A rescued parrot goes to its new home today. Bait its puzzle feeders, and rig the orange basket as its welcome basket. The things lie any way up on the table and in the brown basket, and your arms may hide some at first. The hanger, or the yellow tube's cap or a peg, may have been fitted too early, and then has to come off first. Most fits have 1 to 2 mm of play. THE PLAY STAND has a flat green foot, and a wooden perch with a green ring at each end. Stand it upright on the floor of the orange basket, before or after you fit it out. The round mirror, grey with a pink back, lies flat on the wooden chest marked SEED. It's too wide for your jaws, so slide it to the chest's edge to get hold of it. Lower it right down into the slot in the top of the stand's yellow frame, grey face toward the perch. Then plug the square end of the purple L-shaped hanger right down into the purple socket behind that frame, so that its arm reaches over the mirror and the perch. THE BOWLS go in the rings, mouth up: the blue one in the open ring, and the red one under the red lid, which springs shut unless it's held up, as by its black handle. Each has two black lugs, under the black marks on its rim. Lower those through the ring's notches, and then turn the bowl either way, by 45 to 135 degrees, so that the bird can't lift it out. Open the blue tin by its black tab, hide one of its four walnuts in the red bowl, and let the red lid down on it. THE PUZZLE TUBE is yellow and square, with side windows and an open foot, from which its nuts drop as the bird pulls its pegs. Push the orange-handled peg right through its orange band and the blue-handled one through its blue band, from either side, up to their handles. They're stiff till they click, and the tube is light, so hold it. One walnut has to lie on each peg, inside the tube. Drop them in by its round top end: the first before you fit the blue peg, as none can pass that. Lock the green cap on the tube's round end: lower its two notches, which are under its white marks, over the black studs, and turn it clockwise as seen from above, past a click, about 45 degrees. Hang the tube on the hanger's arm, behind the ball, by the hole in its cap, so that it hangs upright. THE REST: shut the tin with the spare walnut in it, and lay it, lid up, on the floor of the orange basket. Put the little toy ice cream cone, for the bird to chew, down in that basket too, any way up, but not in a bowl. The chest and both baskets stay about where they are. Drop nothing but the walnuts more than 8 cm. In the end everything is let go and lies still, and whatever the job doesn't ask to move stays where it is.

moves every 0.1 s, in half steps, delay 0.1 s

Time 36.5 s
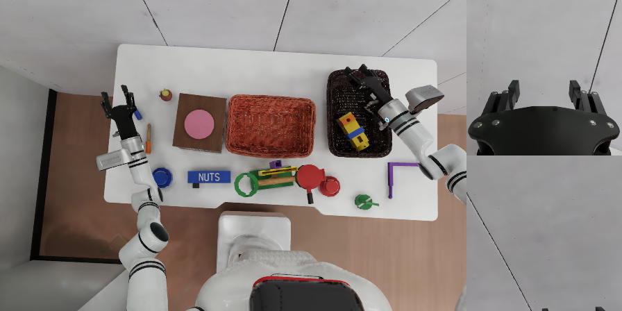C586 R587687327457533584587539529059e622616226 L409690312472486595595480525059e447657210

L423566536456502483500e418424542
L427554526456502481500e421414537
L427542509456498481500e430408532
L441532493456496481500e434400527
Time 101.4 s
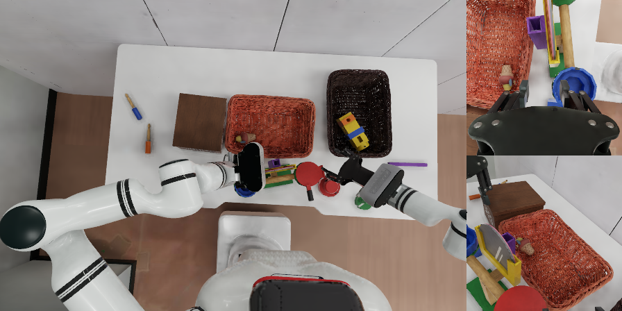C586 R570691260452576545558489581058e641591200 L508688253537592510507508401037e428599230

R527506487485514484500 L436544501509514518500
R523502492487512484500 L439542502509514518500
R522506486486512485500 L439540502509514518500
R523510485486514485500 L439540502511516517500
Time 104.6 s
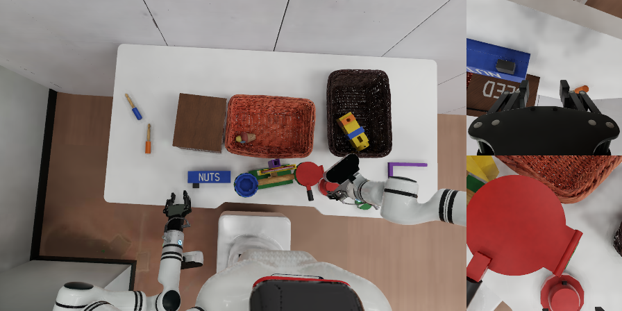C586 R584719240501600502577498564058e614593231 L454726232496561579403516483037e417643180

L530498483508508509500
L528496489510510512500
L535500484507510510500
L527498490505508508500
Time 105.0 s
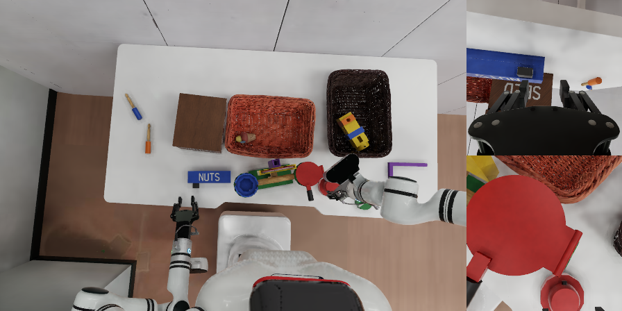C586 R584719240501600502577498564058e614593231 L460726229497555583401508492037e422648175

L517498494505504504500
L513500498504504502500
L514502503502504503500
L517504503503504505500
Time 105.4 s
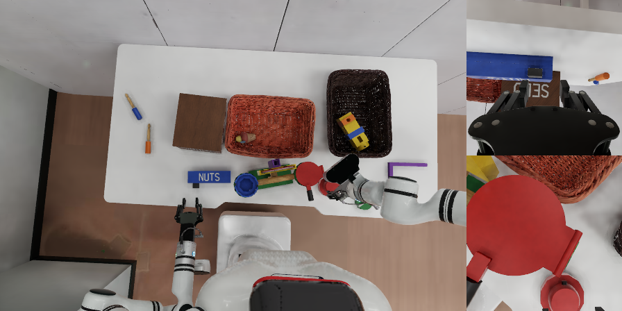C586 R584719240501600502577498564058e614593231 L462726228498553585400505495037e424651173

L518504505505504504500
L518504505505504504500
L511502502
L506500501
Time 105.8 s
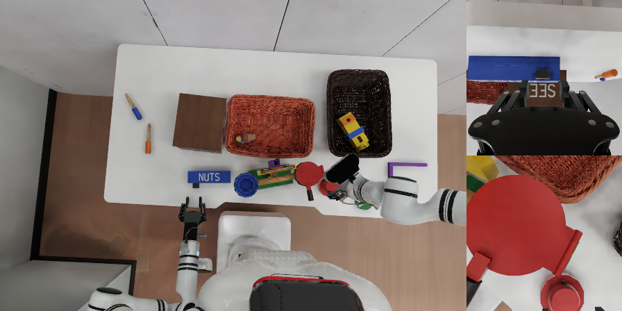C586 R584719240501600502577498564058e614593231 L465727229499551586400501499037e427653173

hold
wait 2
R502518499498486501500 L501510521
R502534499497474502500 L501520538501502502500
R498528497498484501500 L502516532
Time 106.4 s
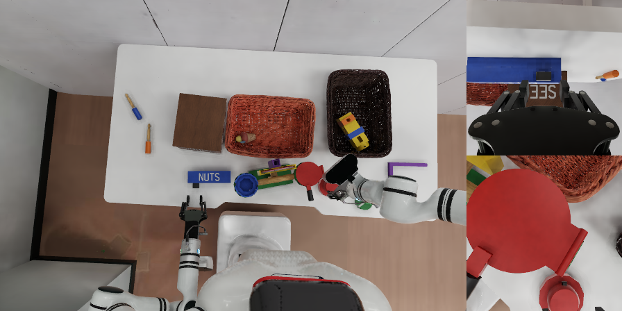C586 R585721240501600501572499570058e614595231 L466728231499550586400500499037e428654174

R495528496498488501500 L502514525
R496532498499482503500 L504514524
R498524497499488503500 L503510519
R496520498498494501500 L504510517
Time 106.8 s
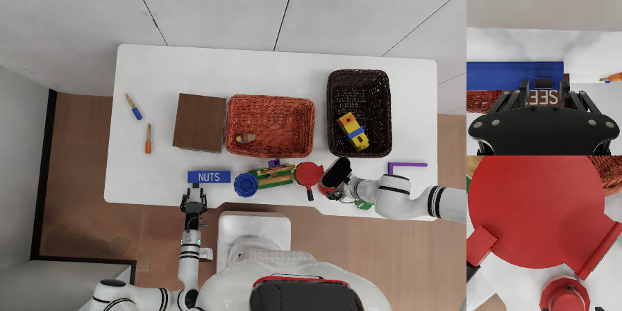C586 R585727239500600500564500577058e614600232 L466731236499550587400500499037e429655177

R497520502 L502510518
R497520499 L502508518
R498512497 L502506511
R497510499 L502504506
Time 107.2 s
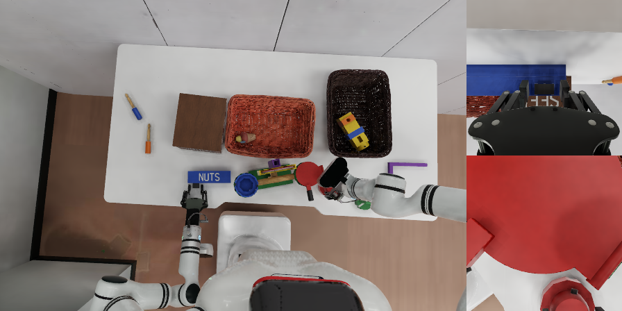C586 R585730239500600500562500578058e613603232 L466732239499550587400500499037e429655179

R497514499
R497516499
R497516499
R497510499
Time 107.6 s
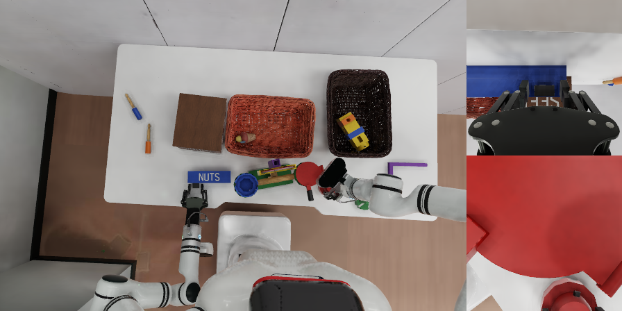C586 R585733239500600500562500578058e613605233 L466733239499550587400500499037e429655179

R497504499
hold
hold
hold
R497500499501500502460 L500500500500500500463
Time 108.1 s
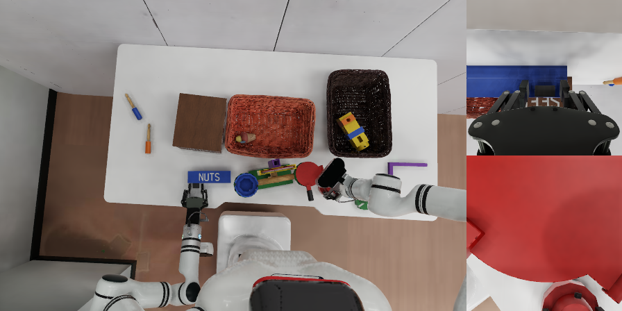C586 R585734239500600500562500579058e612606233 L466733240500550587400500500037e429655180

R498500501501500502460 L500500500500500500463
R500500500500500500460 L500500500500500500476
R500500500500500500460 L500498500500500500479
R500500500500500500460 L500498500500500500479
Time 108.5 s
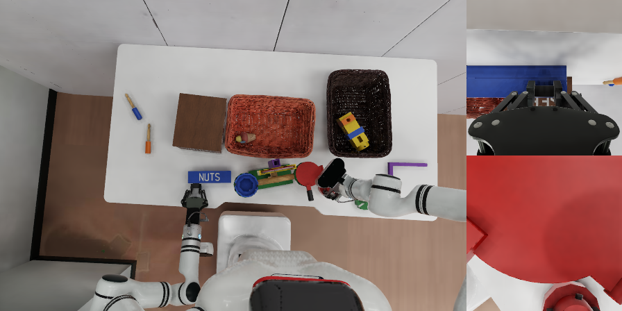C586 R584734239500600500562500579048e613605233 L466733240500550587400500500021e429655180

L500500500500500500479
R500480500 L500496500493500500490
R500460500 L499492503486500500490
R502444506 L499492503483500499490
R503438508 L498492504483500499490
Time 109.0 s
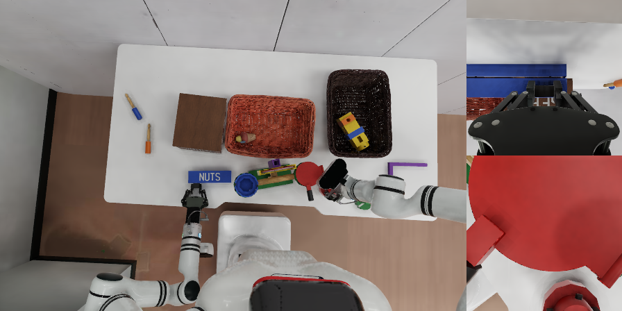C586 R584729238499600499562501579048e613602232 L466732240500556583400500499021e427653182

R503460508 L498490504483500499490
R502484506 L498490504483500499490
L496490505483500499490
L496490505483500499490
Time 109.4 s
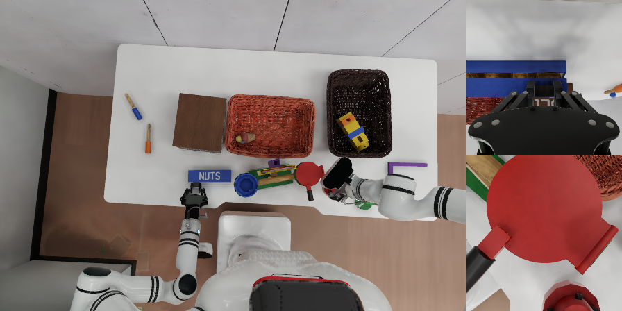C586 R584723239500600500562501579048e614596231 L466731240500564576400500500021e423649186

L497490507484500501490
L499490506484500501490
L499492506484500498490
L499492506484500498490
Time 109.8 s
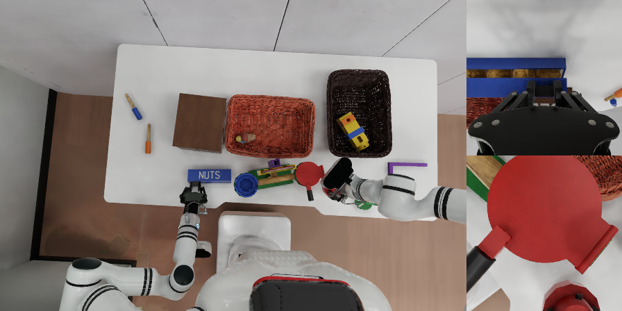C586 R584723239500600500562500579048e614596231 L466729241500573568400500499021e420645192

L498492508484500501490
L500490507484500501490
L500492507484500501490
L498492508483502499490
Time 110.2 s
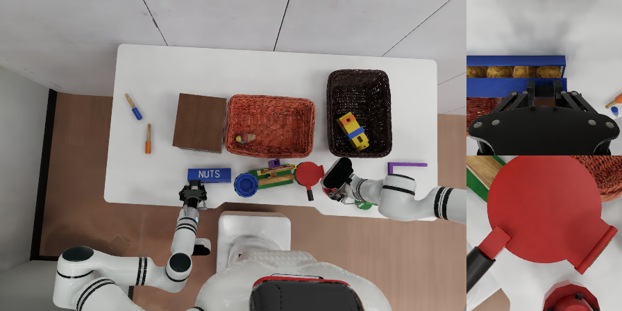C586 R584723239500600500562500579048e614596231 L466728242500582558400500499021e418639200

L498492508483502499490
L497492507484500501490
L498492508484500501490
L500492507484500501490
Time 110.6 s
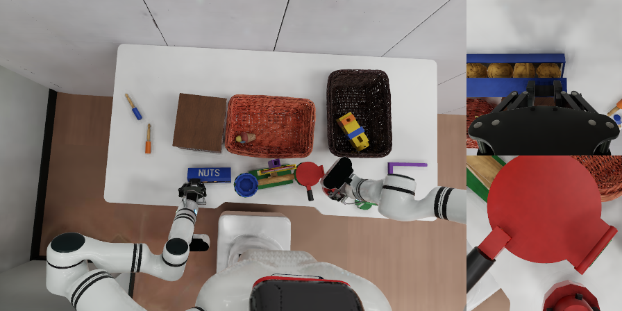C586 R584723239500600500562500579048e614596231 L466726243500588547400500499021e418632208

L500492507484502501490
L498494508484502501490
L496494512486500500490
L496494512486500500490
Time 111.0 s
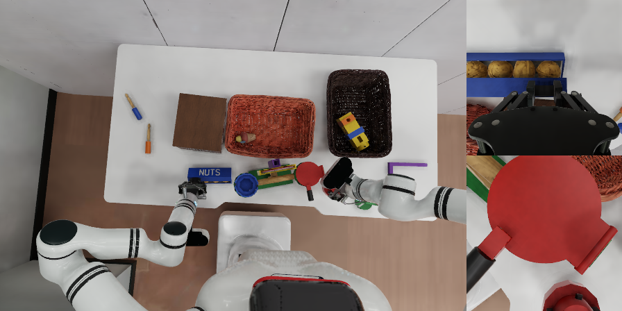C586 R584723239500600500562500579048e614596231 L466726244500593537400500500021e419626215

L496494512484500501490
L498494511484498501490
L498494511484498501490
L496494512483500499490
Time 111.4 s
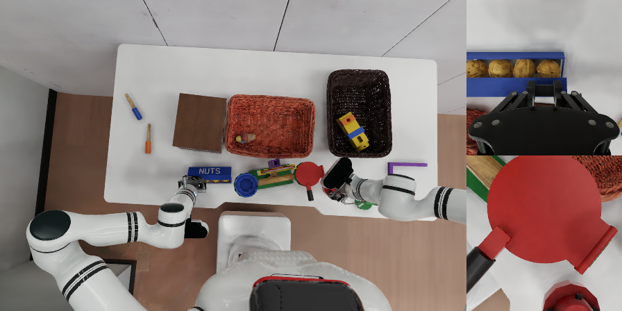C586 R584723239500600500562500579048e614596231 L466725245500597525400500500021e421617222

L496494512483500499490
L496496512484498501490
L498496511484498501490
L498496511486498500490
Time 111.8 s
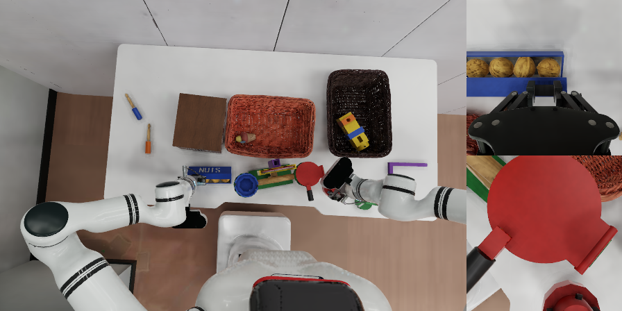C586 R584723239500600500562500579048e614596231 L466724247501599512400500500021e424610227

L496496512486496500490
L496496512484498501490
L499498510484498501490
L504498509483498499490
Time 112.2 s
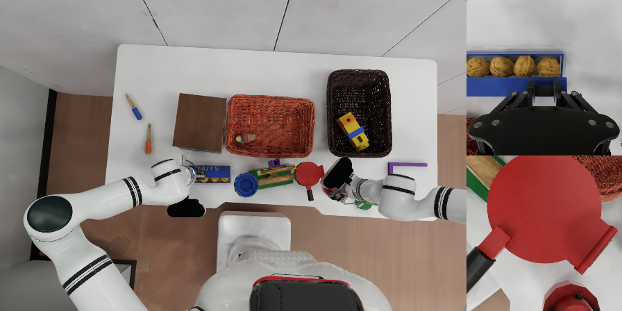C586 R584723239500600500562500579048e614596231 L465723249500600501400500500021e427608230

L503498508483498499490
L503498508483498499490
L502500506483498499490
L502500506483498499490
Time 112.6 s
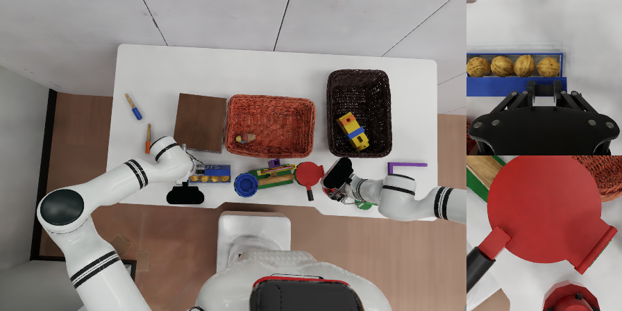C586 R584723239500600500562500579048e614596231 L465723251500599489400500500021e432610233

L503500505483498499490
L504500507481498500490
L504500507481500500490
L506500506483500499490
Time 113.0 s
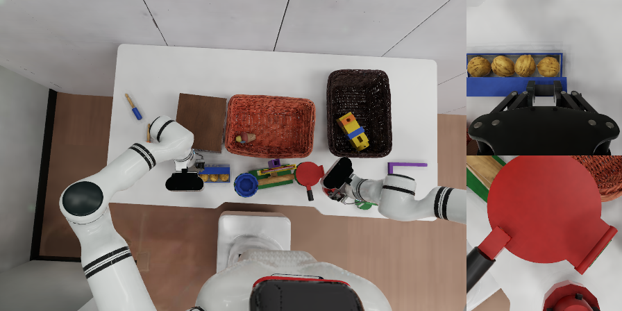C586 R584723239500600500562500579048e614596231 L465723252501598478400500499021e437614236

L505500504483498499490
L505500504483498499490
L507502500488500500490
L508502497
